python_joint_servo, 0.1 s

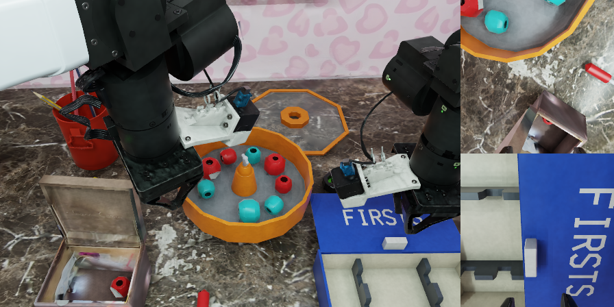R joints 16 87 68 -71 0 -72, 249 -238 117, 0 0 -100, 100 -6 0, 33. L joints -45 98 97 -81 -5 20, 249 75 197, 17 -4 -99, -90 -42 -14, 40. Camera -56 19 543, 71 -4 -70, -6 -100 0
right.servo_j([0.271, 1.520, 1.187, -1.240, 0.008, -1.248])
right.gripper.move(0.033)
left.servo_j([-0.791, 1.717, 1.701, -1.410, -0.093, 0.353])
left.gripper.move(0.040)

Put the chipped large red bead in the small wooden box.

right.gripper.move(0.032)
left.servo_j([-0.711, 1.935, 1.879, -1.333, -0.056, 0.046])
left.gripper.move(0.041)
